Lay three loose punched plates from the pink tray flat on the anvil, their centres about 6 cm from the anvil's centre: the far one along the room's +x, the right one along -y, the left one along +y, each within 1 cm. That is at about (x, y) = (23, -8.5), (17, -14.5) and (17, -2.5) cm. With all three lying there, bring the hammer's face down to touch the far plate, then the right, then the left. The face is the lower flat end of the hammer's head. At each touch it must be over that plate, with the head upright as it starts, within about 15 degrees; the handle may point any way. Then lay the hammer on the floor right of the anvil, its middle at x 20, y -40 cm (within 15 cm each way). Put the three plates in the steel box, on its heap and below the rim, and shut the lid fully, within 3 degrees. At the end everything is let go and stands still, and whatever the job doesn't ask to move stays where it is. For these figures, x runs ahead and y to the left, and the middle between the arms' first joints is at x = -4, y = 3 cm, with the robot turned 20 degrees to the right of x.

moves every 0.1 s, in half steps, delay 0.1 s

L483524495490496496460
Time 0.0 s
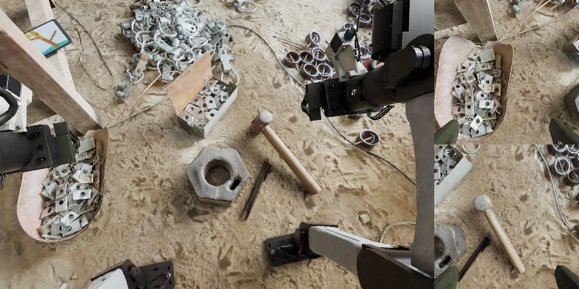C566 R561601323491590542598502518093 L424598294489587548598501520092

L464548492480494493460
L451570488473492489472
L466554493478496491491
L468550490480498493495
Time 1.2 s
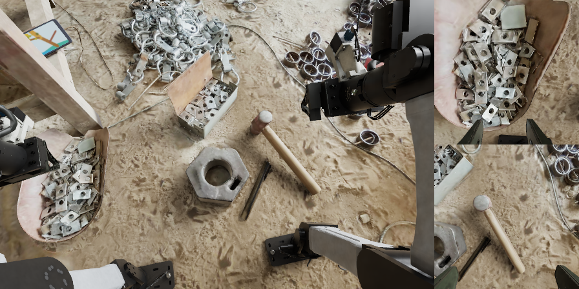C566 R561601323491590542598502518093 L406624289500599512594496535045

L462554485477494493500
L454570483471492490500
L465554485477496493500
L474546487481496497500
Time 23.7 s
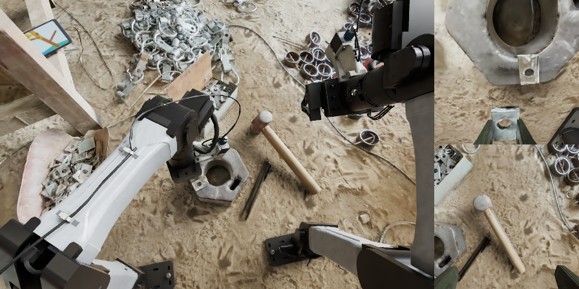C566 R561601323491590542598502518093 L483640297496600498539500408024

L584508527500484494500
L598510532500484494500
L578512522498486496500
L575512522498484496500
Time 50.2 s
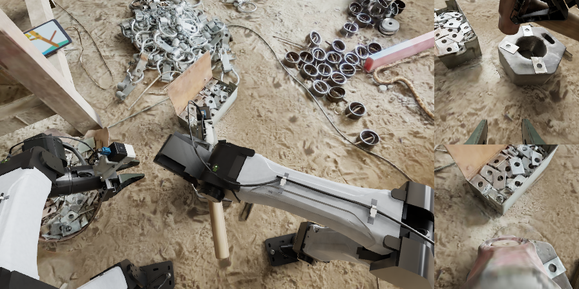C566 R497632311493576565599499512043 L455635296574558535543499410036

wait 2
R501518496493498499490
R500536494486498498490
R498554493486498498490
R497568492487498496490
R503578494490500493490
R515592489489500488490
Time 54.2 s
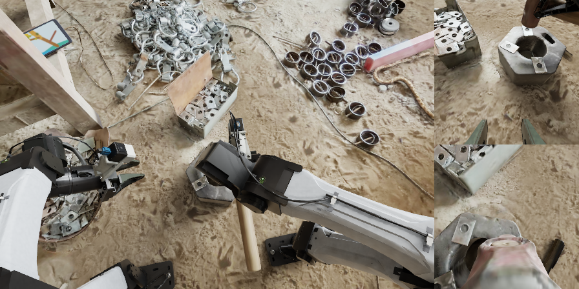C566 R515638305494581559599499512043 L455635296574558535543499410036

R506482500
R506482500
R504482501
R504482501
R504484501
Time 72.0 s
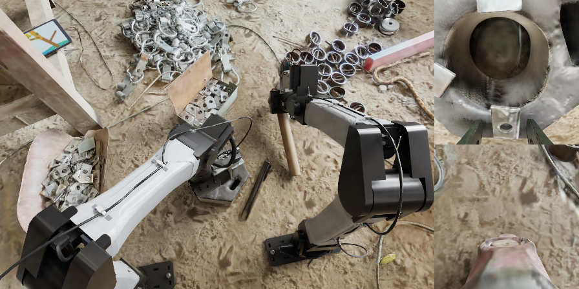C566 R554659365492578562599501513043 L491654292501600499550499414046

R500514492
hold
L499504499
L500504500
L499504499
R499502499500500500522 L500504500500502500475
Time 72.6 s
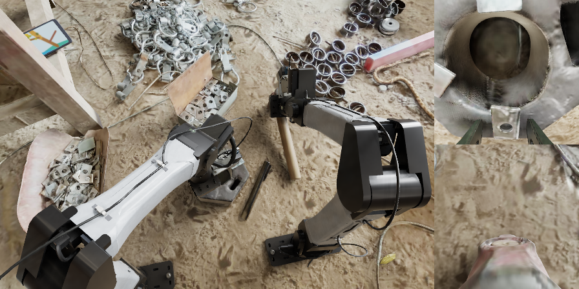C566 R554661364492579561599501513043 L491654292501600499550499414046

R499502499500500500522 L500504500500502500475
R500502497497500500519 L499504499500502500487
R500524482487500499500 L494504497499500501495
R500518473487500499500 L494496497499500501495
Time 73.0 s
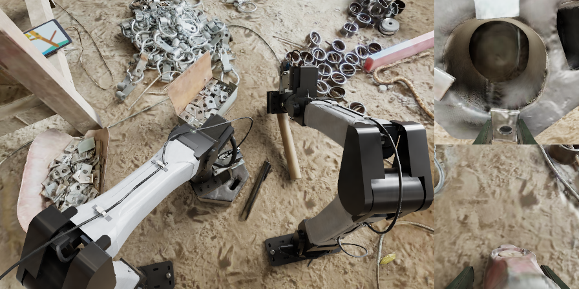C566 R554657366491576565599500513063 L492654292502600499550498413026

R501502472490500499500 L496488499499500501495
R503474457493500499500 L496470499499500501505
R505450450 L497454500
R510436444494506500500 L501432520506496500500
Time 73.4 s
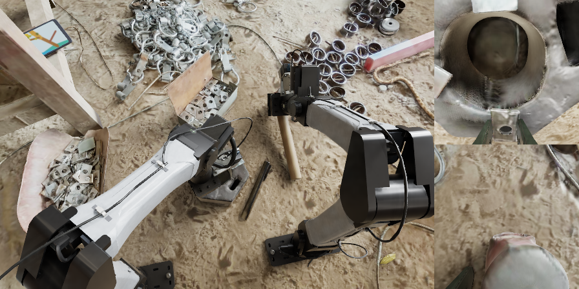C566 R554652361492577563599500513063 L490653290499600496550497414026

R515442438489512501500 L508416542514492496500
R531452450489516501500 L505432569520484496500
R548448471492518500500 L499456588520480496500
R560450479493520499500 L489474593517476499500
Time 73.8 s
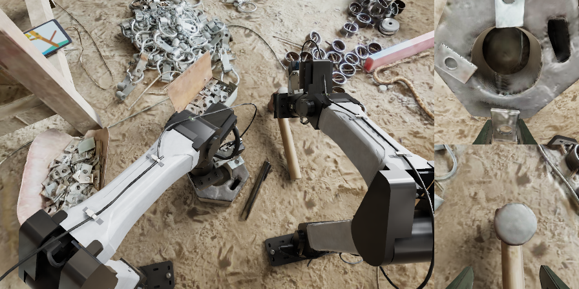C566 R557642352494581558600502508063 L492645297500600502553502415026

R567458482492520500500 L488478597518474500500
R567462482492518500500 L492474601521474500500
R571464484492518500500 L491474605523474499500
R549474488494512500500 L490474580518480498500
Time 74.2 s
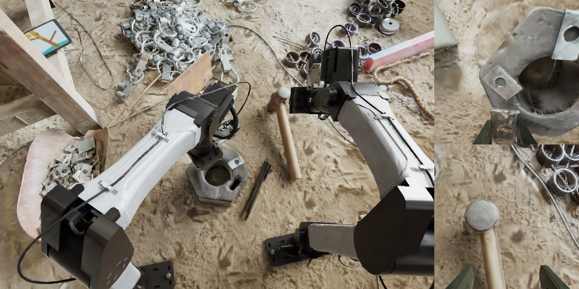C566 R568635349500584554600502497063 L491645311498600508562508422026

R548474489493510499500 L490474580518478498500
R553474483490508499500 L490472588520478499500
R566468484490510499500 L491472602523474499500
R549480490493506499500 L487476580517478499500
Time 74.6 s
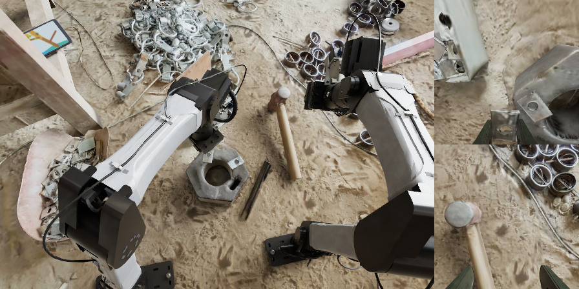C566 R577628346505585552599501489063 L491646323496599515568513428026

R546484491492506500500 L486474579517478499500
R549488485487506502500 L488472588520478499500
R560484484486510504500 L485472594521476498500
R545496492487506502500 L484476572517478499500
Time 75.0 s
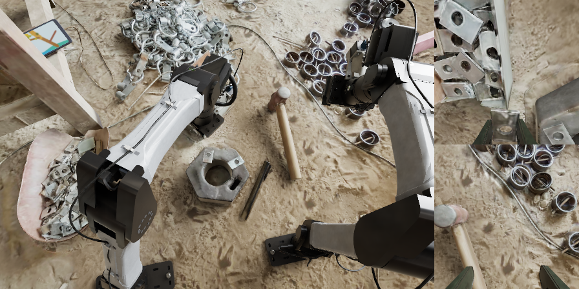C566 R585622344509586550598500483063 L490646335494597522574518436026

R523510499490500502500 L486488557511484499500
R507520498490496502500 L491494551510490498500
R504524498489496503500 L491502546507492498500
R504524498490498505500 L491500543507494498500
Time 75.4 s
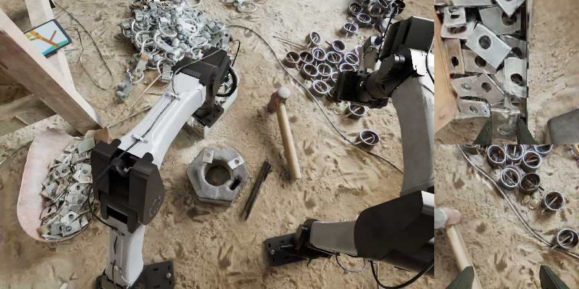C566 R588620344510587549598499482063 L490649342493597523577520439025

R503524500492498503500 L490488534507494498500
R504524498492498503500 L493486526508496497500
R501520499492498503500 L493486520508496497500
R501514499 L494490516507496498500
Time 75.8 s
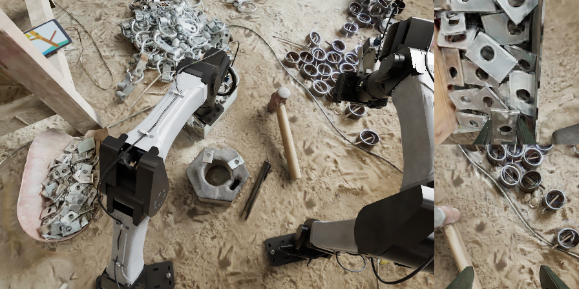C566 R588622343508588546598500482063 L490651345493597524577521440025

R500504500 L490498508
L490504505
L492506503
L492502500
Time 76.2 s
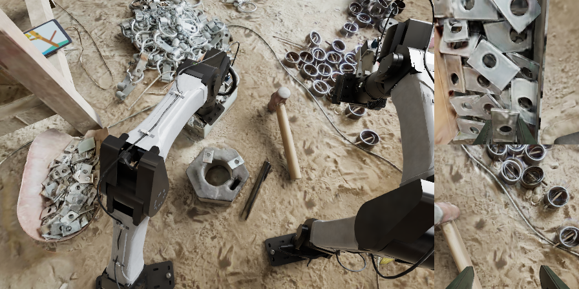C566 R588623344508589545599500483063 L490652346493596526578522441025

L493500499
L493500496
L493498496
L493498496
L493500496
L494498495
L494498495
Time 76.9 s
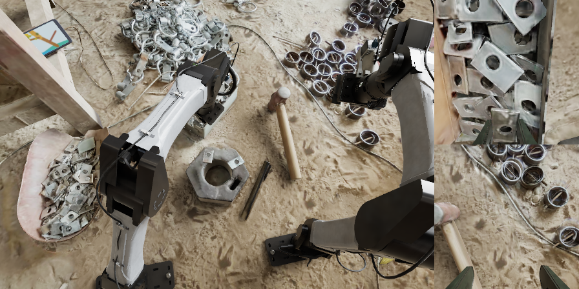C566 R588623344508589545599500483063 L490652346492596527578523442025

L496498496
L497498497
hold
hold
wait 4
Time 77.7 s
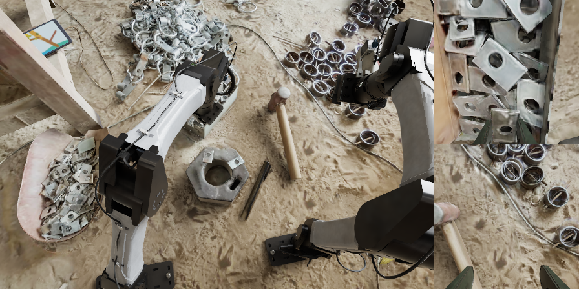C566 R588623344508589545599500483063 L489653346492596526579522442026

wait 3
L501496501501500499514
L501498501501500499508
L503484500
L506472497
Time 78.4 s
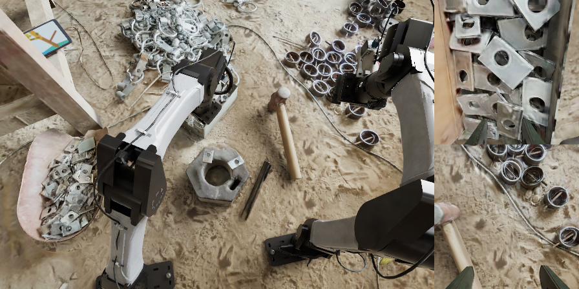C566 R588623344508589545599500483063 L488652346492596526579521443034

L507446498500492497500
L512424505500484494500
L522434490501474490512
L527464467498468487512
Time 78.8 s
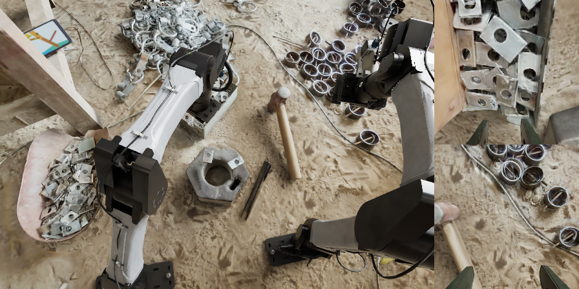C566 R588623344508589545599500483063 L488642341492598519582517446039

L525488463495474490507
L526484448495472490500
L525472436499470489500
L522466439501472490500
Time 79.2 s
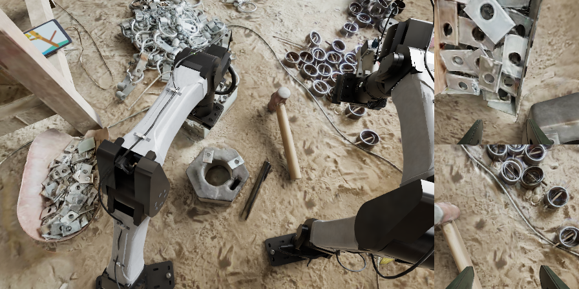C566 R588623344508589545599500483063 L490646331492599508590510457045

L527462438502470489500
L525470434499466489500
L522476439498470490500
L520490451499472489500
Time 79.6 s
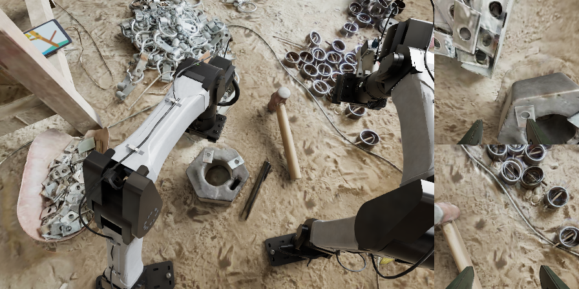C566 R588623344508589545599500483063 L493643319495600502595505470045

L518502462501474490500
L517508469502478491500
L519502479504482493500
L515500492505488494500
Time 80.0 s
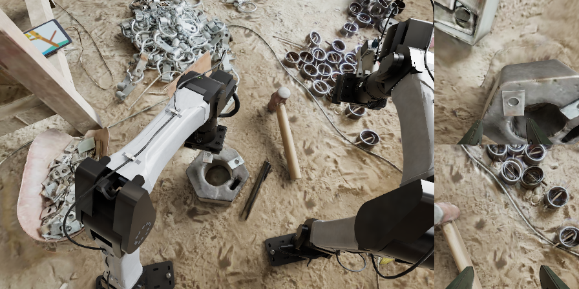C566 R588623344508589545599500483063 L494647311497600496598502480045

L513500504510494495500
L510500509511496497500
L510498509511498497500
L511496512511500497500
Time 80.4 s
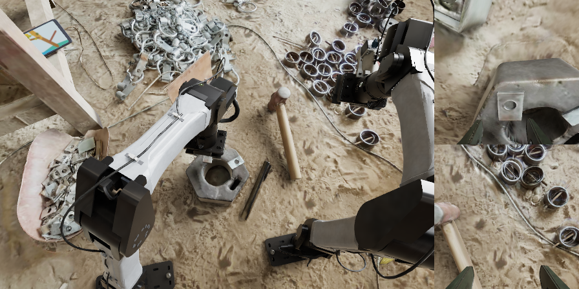C566 R588623344508589545599500483063 L494651310498600495599501484045

L509496511511500497500
L509496511511500497500
L509492511511500497500
L511484512513502498500
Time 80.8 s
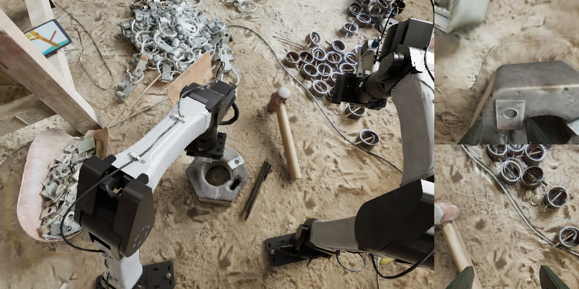C566 R588623344508589545599500483063 L494653310498600494599501484045

L509480514513502498500
L509480514513502498500
L509480514513500498500
L509480514513500498500
L506482511510500498500
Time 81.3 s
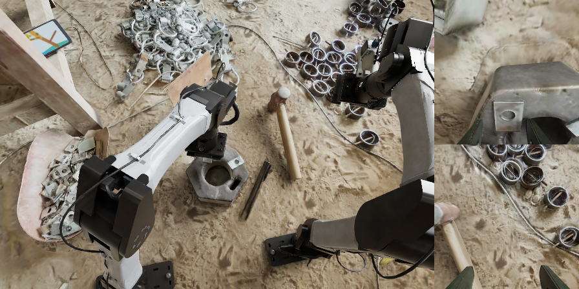C566 R588623344508589545599500483063 L495652310500600497599500484045

L503488508507500498500
L500494508
L499498507
L499498504
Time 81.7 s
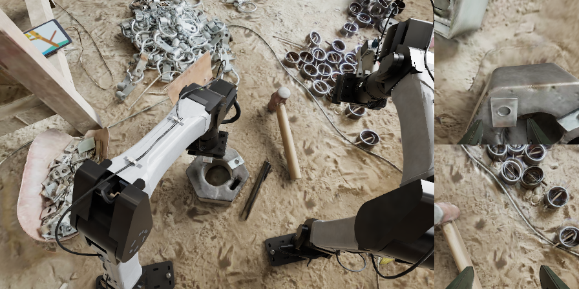C566 R588623344508589545599500483063 L496651311501600499599499484045

L499498504
L499498504
hold
hold
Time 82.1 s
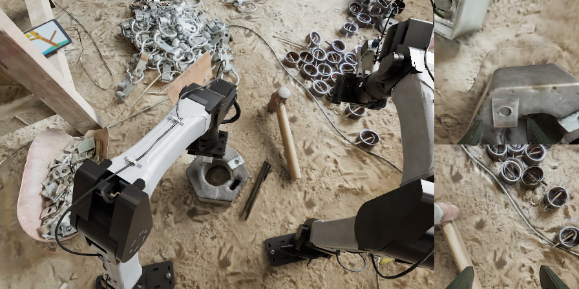C566 R588623344508589545599500483063 L496651311500600499599500484045

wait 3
L502504504
L502510504
L500514503
L499518499
L495524493
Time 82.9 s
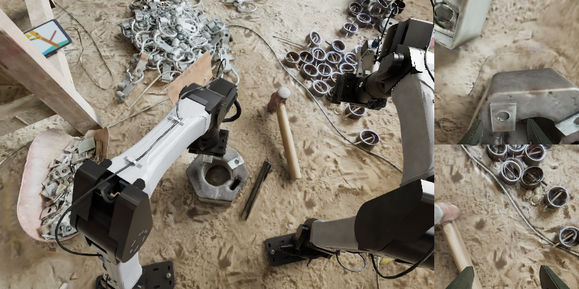C566 R588623344508589545599500483063 L497651313502600502599499484045

L494526492494500503500
L491528486493500505500
L491524486493500505500
L491524486492500506500
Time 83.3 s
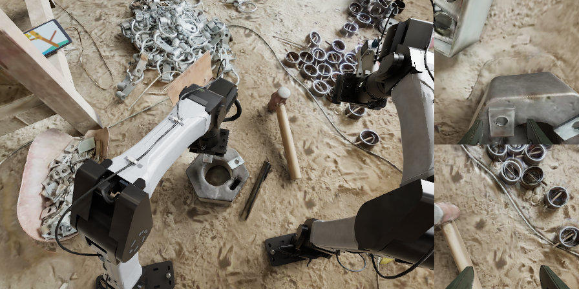C566 R588623343508589545599500483063 L497652313502600503599498484045

L491520486493500505500
L492520488493500505500
L492520488493500505500
L495514493
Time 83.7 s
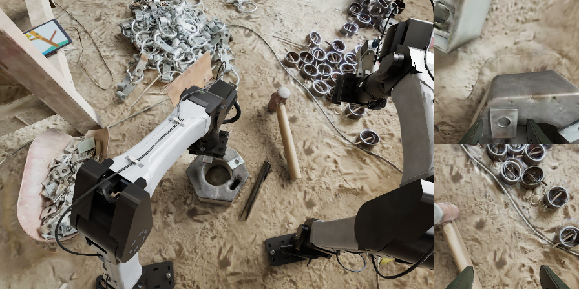C566 R588623343508589545599500483063 L496653312501600502599499484045

L498512496
L500508497
L500508497
L500508497
L500508497
L500506497
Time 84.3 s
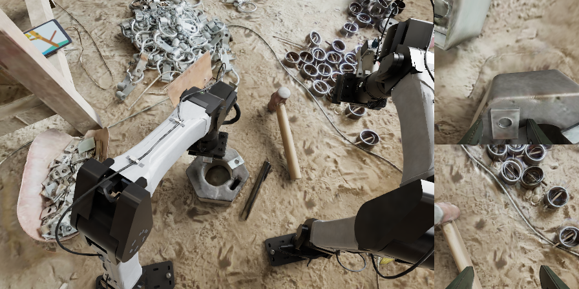C566 R588623343508589545599500483063 L496654312500600501599500484045

L501504499
L500504500
L500504500
L501504499
L501504499
L500504500
L500504500
L500504500
L500504500
L500504500
L500504500499500499477
L500504500499500499477
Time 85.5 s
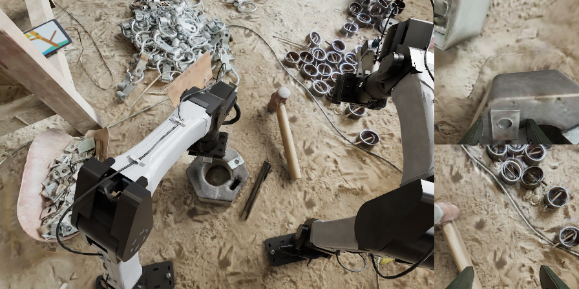C566 R588623343508589545599500483063 L496654312501600500599499484035

L496504499499500501487
L496504499
L497496500
L497490500
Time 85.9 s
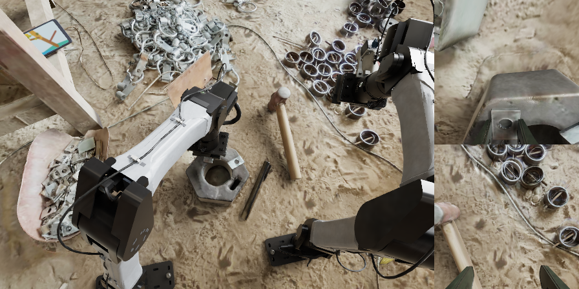C566 R588623343508589545599500483063 L496654312501600500599499484026

L499472501500500500506
L499454501
L502428504508506500500
L508404515518512498500
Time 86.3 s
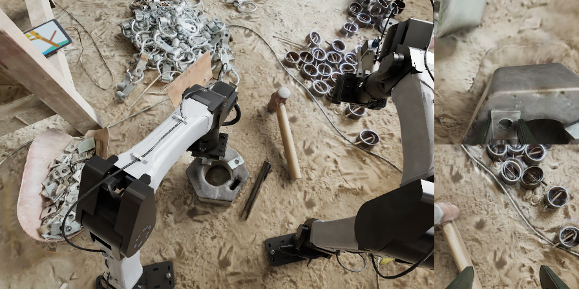C566 R588623343508589545599500483063 L495652310497600495599502483026

L507396552527522497500
L507398579534532498500
L505424596534536498500
L498454595529536504500
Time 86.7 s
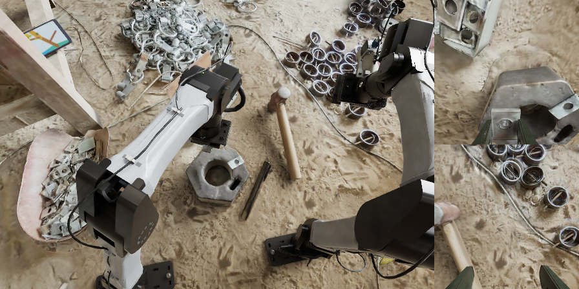C566 R588623343508589545599500483063 L497641319497600508596504473026

L489470595524534506500
L488470567519526503500
L489464566520526502500
L494458578524528500500
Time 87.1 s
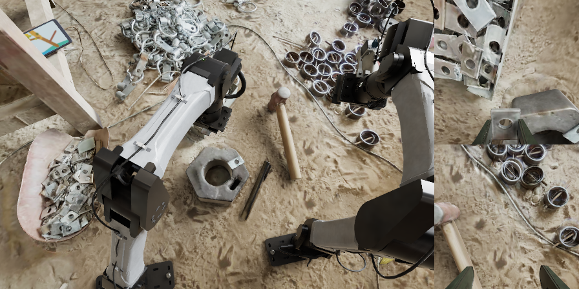C566 R588623343508589545599500483063 L495642331495599513592510461026

L495460595528532501500
L492464568523524502500
L494466570523524502500
L497464581526528502500
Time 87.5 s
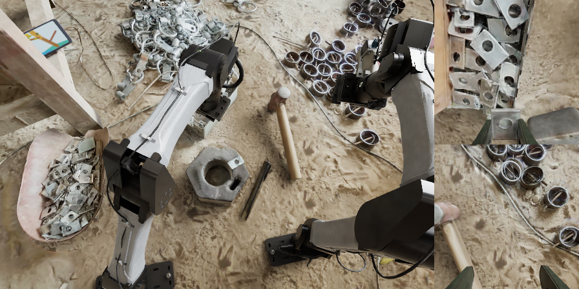C566 R588623343508589545599500483063 L495643342495598521586515452026

L496464591526528502500
L493468564520522502500
L495484536514516499500
L502490518513510498500
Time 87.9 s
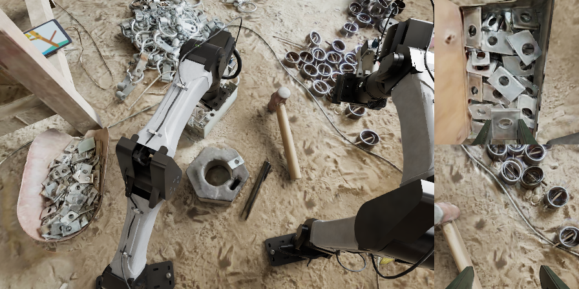C566 R588623343508589545599500483063 L494645354496596528581520445026

L502496510510506498500
L500480506511504497500
L502460507512504495500
L503466503510504495500
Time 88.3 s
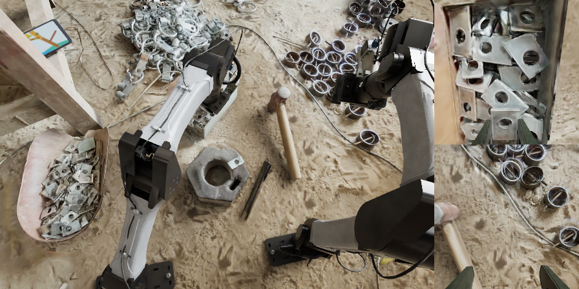C566 R588623343508589545599500483063 L494652355495596528580521444027

L504464501511504494500
L504468501511504494500
L506474500508504494500
L506480500507504495500
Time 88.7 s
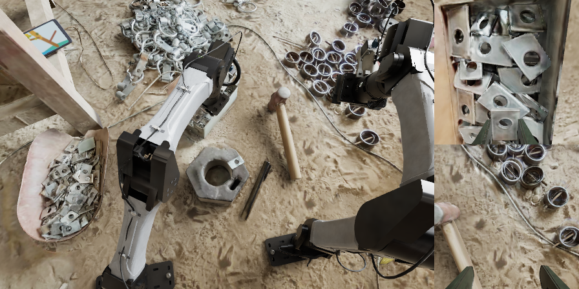C566 R588623343508589545599500483063 L494653355496595530580521444027

L506484500507504495500
L506484500506504497500
L506484500504502496500
L503484500
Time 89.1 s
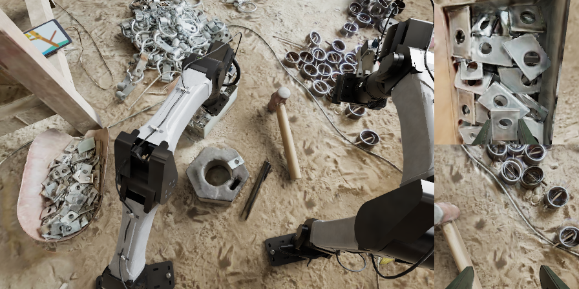C566 R588623343508589545599500483063 L494653355496595531580522444027

L503484500
L503484500
L503484500
L504484501
L504484501
L506484500
L506484500
L503484500
L503484500
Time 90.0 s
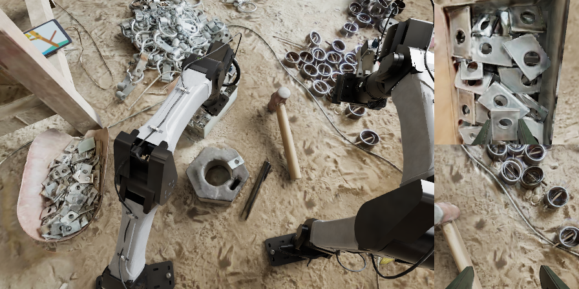C566 R588623343508589545599500483063 L494653355496595532580522444027

L503486500
L503486500501502499514
L503486500501502499508
L504472501
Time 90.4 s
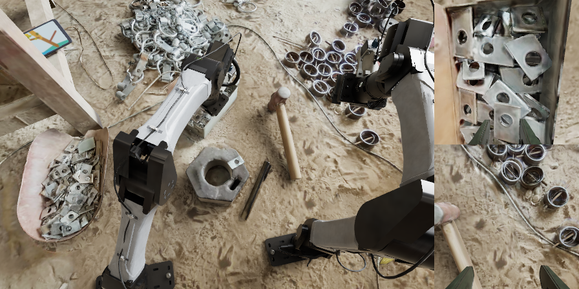C566 R588623343508589545599500483063 L494652355496595532580522444037

L507460498
L511440497500506497500
L517436491497512500500
L528460469492516500500
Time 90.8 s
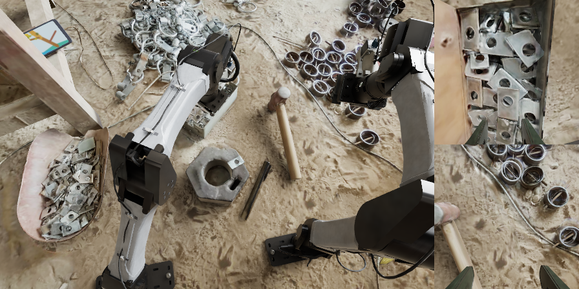C566 R588623343508589545599500483063 L494642352498595530579520442035

L543494450487520502500
L542512441485518502500
L540502429485518502511
L536480425489518501511
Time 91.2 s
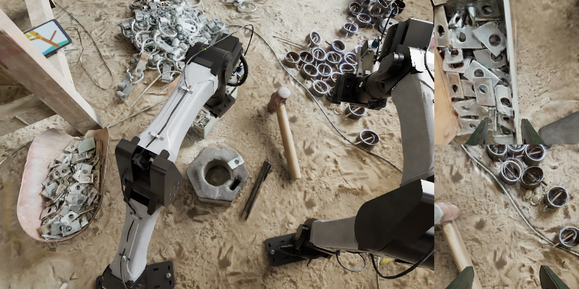C566 R588623343508589545599500483063 L500646344498598520572515433039

L534464423493518499506
L537466420491518498500
L537474417489518498500
L536482419487518499500
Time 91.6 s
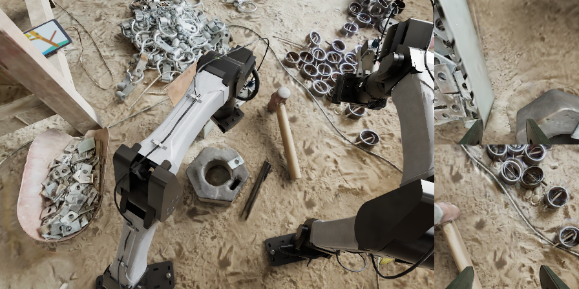C566 R588623343508589545599500483064 L506643331500599513565510425045

L537484417487518499500
L538484416487518499500
L537482417487518499500
L532494429490514499500
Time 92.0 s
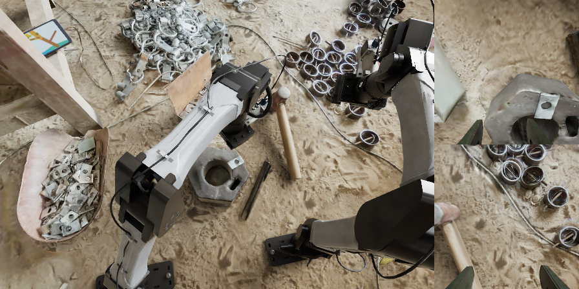C566 R588623343508589545599500483064 L512643317500600504557503418045

L525504442493512499500
L519510452494508500500
L517506467499506499500
L512506481
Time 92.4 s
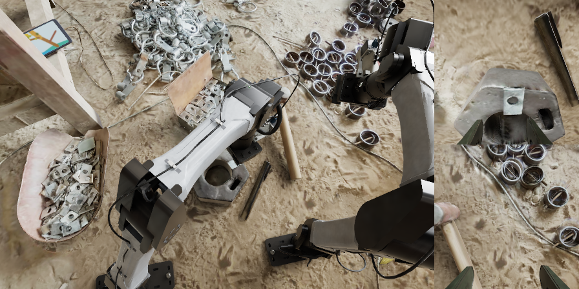C566 R588623343508589545599500483064 L515647308498600497552499414045

L507504493
L503502497
L501502499
L503500500
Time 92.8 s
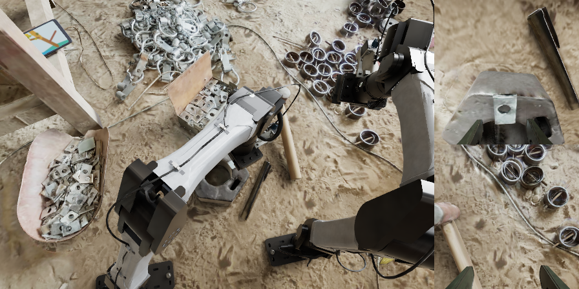C566 R588623343508589545599500483064 L516650307499600497551498414045

L503500500
L503500500
L503494500
L504488501
